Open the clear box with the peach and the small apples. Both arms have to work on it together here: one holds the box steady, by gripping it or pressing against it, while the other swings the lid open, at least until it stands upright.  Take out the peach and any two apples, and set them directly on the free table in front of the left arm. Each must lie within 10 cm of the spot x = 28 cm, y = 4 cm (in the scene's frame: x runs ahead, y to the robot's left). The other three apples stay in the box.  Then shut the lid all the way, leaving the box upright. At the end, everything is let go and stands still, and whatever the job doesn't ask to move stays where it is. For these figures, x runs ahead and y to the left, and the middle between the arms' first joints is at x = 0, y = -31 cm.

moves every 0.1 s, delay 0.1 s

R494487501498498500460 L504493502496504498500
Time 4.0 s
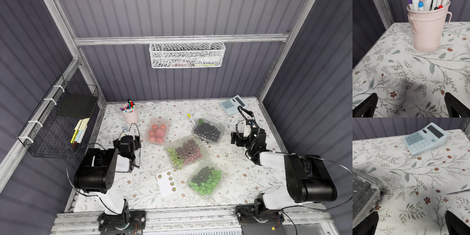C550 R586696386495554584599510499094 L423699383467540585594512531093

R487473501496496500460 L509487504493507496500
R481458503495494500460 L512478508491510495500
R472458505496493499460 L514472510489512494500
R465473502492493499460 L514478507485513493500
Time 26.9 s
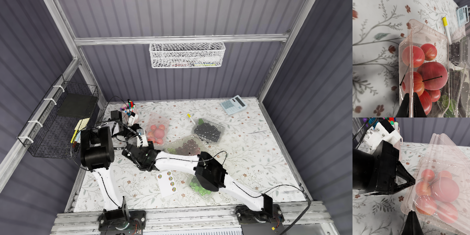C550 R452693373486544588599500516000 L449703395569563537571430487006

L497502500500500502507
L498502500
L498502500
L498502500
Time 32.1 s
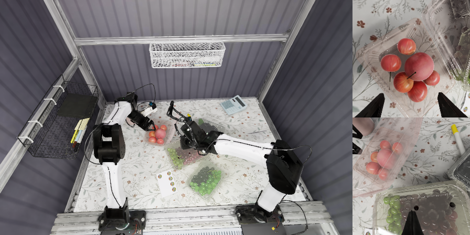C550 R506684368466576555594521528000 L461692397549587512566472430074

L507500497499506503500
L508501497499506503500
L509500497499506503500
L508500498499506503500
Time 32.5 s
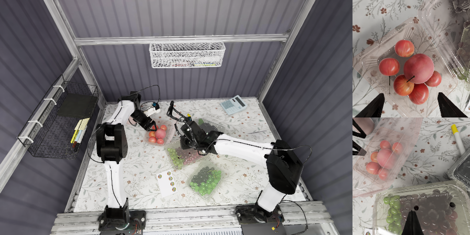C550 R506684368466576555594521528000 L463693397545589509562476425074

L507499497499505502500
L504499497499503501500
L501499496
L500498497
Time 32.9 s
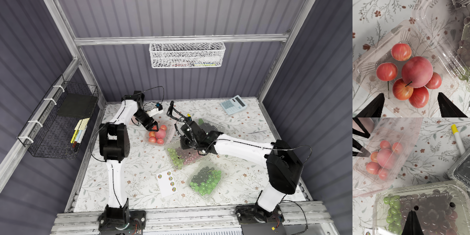C550 R506684368466576555594521528000 L465693398543590508558479421074

L500498497
L500497497
L500497497
L500497497
L500498498
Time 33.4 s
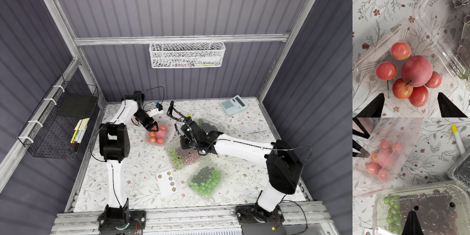C550 R506684368466576555594521528000 L465693397543590507558479421074

hold
hold
L502498500
L502498500
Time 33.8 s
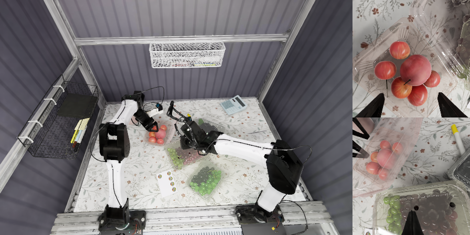C550 R506684368466576555594521528000 L465693397543590506558478422074

L501499500
L501499500
hold
hold
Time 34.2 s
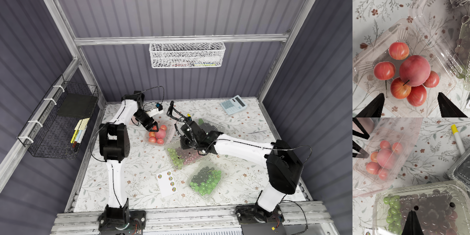C550 R506684368466576555594521528000 L466693396544590506558477421074

hold
L505510499
L510521497500498500500
L514531495
L518533494501497500500
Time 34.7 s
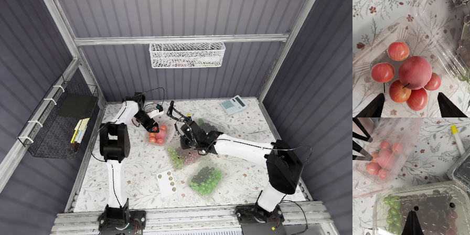C550 R506684368466576555594521528000 L467697395544590505558476423074

L517524502504498500500
L514519507505498500500
L509510511506498500500
L505511507504498501500
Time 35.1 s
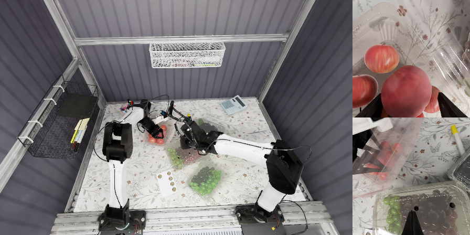C550 R506684368466576555594521528000 L472706394544590505559475423074

L502511503
L501509501
L500508500500500501495
L499508499500500502495
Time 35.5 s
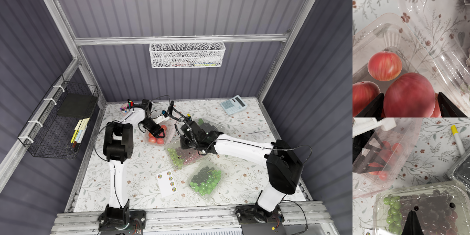C550 R506684368466576555594521528000 L473707395545589508560477423074

L499508498499500502494
L499508498499500502494
L498507497499500502494
L498507498499500502494
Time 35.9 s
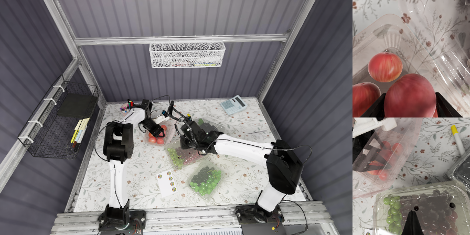C550 R506684368466576555594521528000 L474707396545589508560477423065

L498504499500500501494
L499501500500500501494
L500500500500500500494
L500499500500500500494
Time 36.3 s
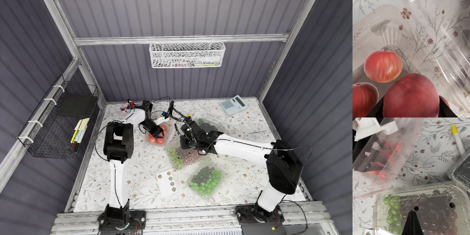C550 R506684368466576555594521528000 L473709395544590507560477423057

L500499500500500500494
L500499500500500500494
L500499500500500500495
L500499500500500500495
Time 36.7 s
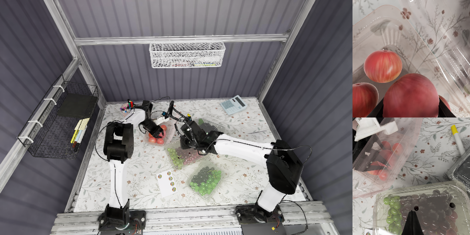C550 R506684368466576555594521528000 L473709395544590507560477423055

L500480500500500500507
L500461501
L496439497
L492424493
L492439489
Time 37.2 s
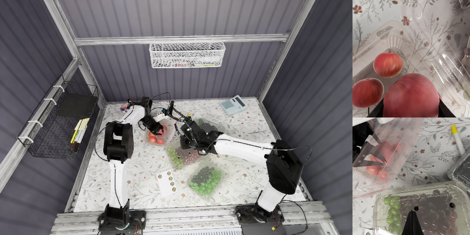C550 R506684368466576555594521528000 L473701396543590507560477424055

L494456489
L494474492
L495484495
L496484498
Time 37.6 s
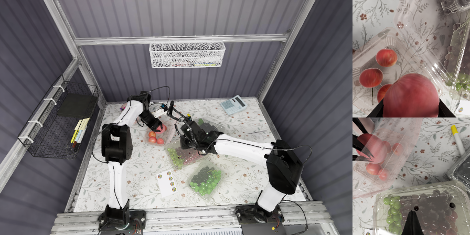C550 R506684368466576555594521528000 L473692393543590505560476424055

L496484500504501499500
L497484501504500499500
L498485502504500499500
L500490501
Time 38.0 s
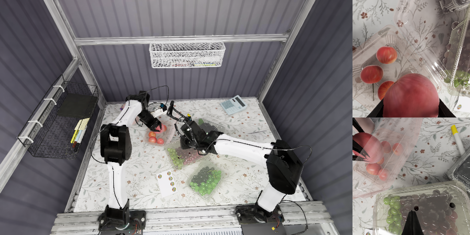C550 R506684368466576555594521528000 L472690393543590506560476424055

L501496501
hold
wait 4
L491500490500494499500
L481499479500487499500
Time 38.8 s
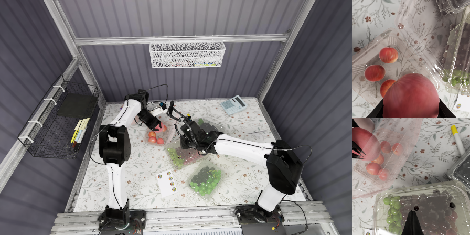C550 R506684368466576555594521528000 L471688393543590508560478423055

L478499475500485500500
L474495476501482500500
L474497479502480500500
L475504479500481501500
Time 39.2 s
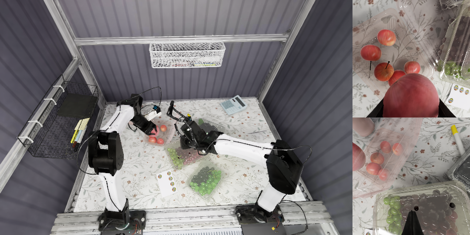C550 R506684368466576555594521528000 L465685384543589513569477432055

L473505477500480501500
L472504477501479501500
L474505478500481502500
L472505478500479502500
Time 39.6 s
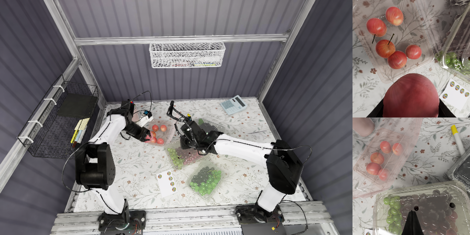C550 R506684368466576555594521528000 L457685374540589520581476446055

L471507477500478502500
L474511477499480501500
L473513476499480501500
L472515476499479501500
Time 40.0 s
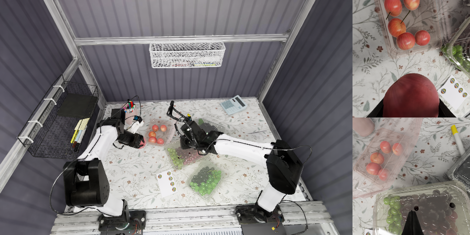C550 R506684368466576555594521528000 L448684365535589528589477462055

L474517477498481502500
L473517476498480502500
L472518476499480502500
L473519477499481501500
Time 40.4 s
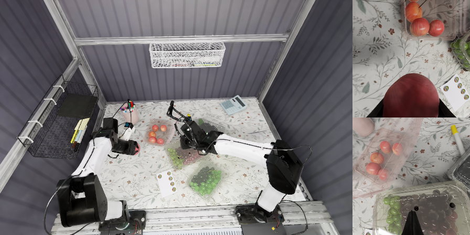C550 R506684368466576555594521528000 L441687357530589534595477479055

L472518475499480501500
L471518474499480501500
L474518476499482502500
L475521475498480502500
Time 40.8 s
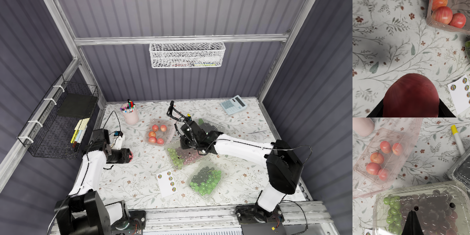C550 R506684368466576555594521528000 L432691348522589540597476498055

L474525475498478501500
L479523480498482501500
L485531488498482501500
L491539495498481501500
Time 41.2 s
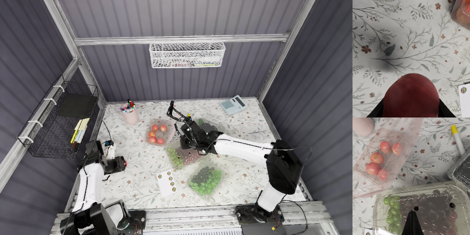C550 R506684368466576555594521528000 L425696340514589543596476517055

L492540497498482501500
L492532500499486502500
L492522505502492503500
L494518505501495503500
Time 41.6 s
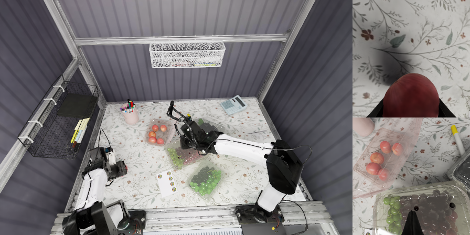C550 R506684368466576555594521528000 L424705337509590543592476530055

L496517502500497502500
L497513501499497502525
L498511500499498501525
L498511498498498501515
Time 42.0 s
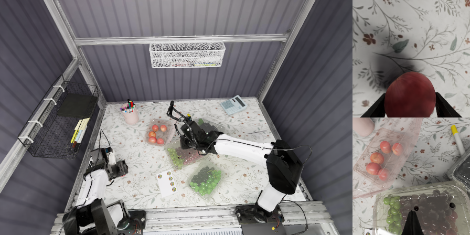C550 R506684368466576555594521528000 L423707339507589545592477531071

L499511496497498501500
L499511495497498501500
L499511495497498500500
L497494493497499500500
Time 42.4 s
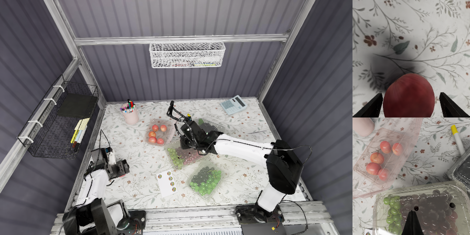C550 R506684368466576555594521528000 L423708339507589545592477532079

L494474492
L495453496499492499500
L497439500500484499500
L509452509497479496500
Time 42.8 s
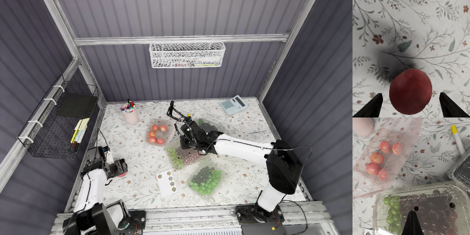C550 R506684368466576555594521528000 L421700339504589545591477536079

L519471515494475494500
L516489512493478494500
L513495517494476496495
L511493524497474497495
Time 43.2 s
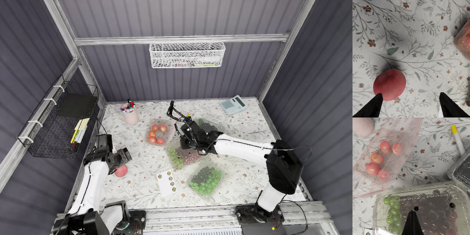C550 R506684368466576555594521528000 L428691344502590543583475550078

L515491532499476498494
L516490536501475498494
L515489539502474499494
L515489538502475499494
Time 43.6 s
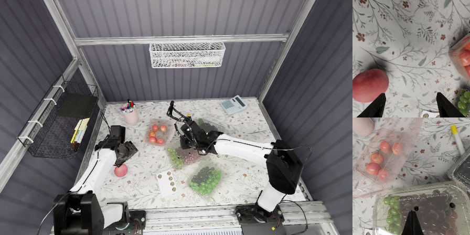C550 R506684368466576555594521528000 L434691352497593537571476566070

L516489539502475499494
L516490538502475499494
L516491536501476499494
L516494534500476499494
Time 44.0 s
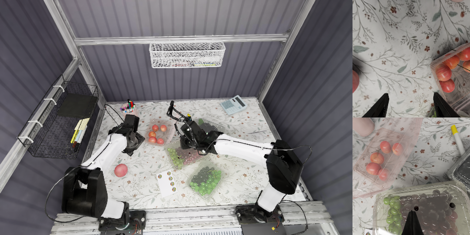C550 R506684368466576555594521528000 L442690365492593537556474578061

L516496532499476499494
L515497530498477499500
L516500529498477499500
L516502529497477499500
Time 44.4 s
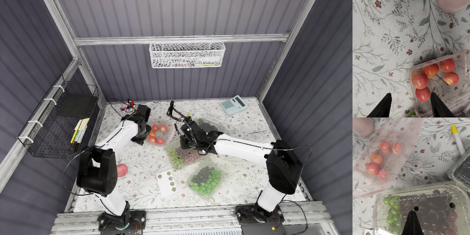C550 R506684368466576555594521528000 L449689377488593535539472588055

L516504526497478500500
L516505526496478500500
L515506524496478500500
L514506523496479500500
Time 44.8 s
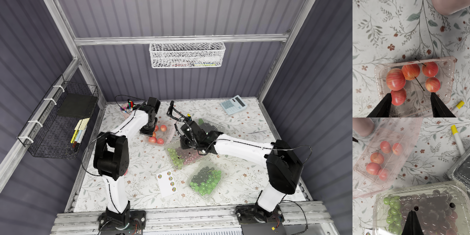C550 R506684368466576555594521528000 L457690389485594532520471594055

L507505512496484501500
L504505506495487502500
L502504504495488502500
L503503507495489503500
